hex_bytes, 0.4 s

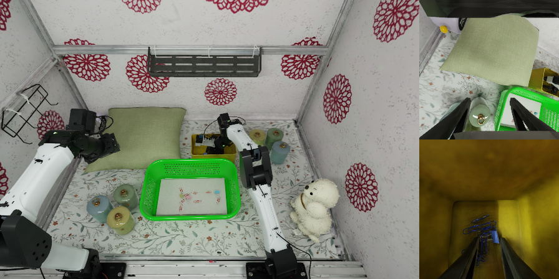R -4 844 655, -56 83 3, 0 -3 100, 36. L -369 628 505, 2 84 55, 91 -24 33, 70. Camera 861, 0 75 67, 100 -1 0

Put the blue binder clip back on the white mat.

80C7EC7FA81A80980FC728008008008008008003EF
